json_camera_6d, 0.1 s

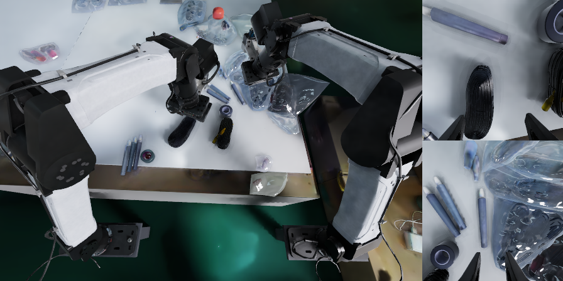R 135 -207 592, -12 5 99, 95 -28 13, 30. L -61 -80 561, 1 34 94, 93 35 -14, 69. Camera 554, -1 -42 -91
{"right": {"position": [0.135, -0.207, 0.592], "rotation": [-0.288, -0.957, 0.009, 0.950, -0.285, 0.126], "gripper": 0.030}, "left": {"position": [-0.061, -0.080, 0.561], "rotation": [0.377, -0.873, 0.308, 0.926, 0.351, -0.139], "gripper": 0.069}}

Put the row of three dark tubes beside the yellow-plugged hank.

{"right": {"position": [0.118, -0.217, 0.608], "rotation": [-0.310, -0.951, 0.005, 0.942, -0.307, 0.136], "gripper": 0.029}, "left": {"position": [-0.071, -0.072, 0.560], "rotation": [0.431, -0.842, 0.325, 0.902, 0.391, -0.183], "gripper": 0.070}}
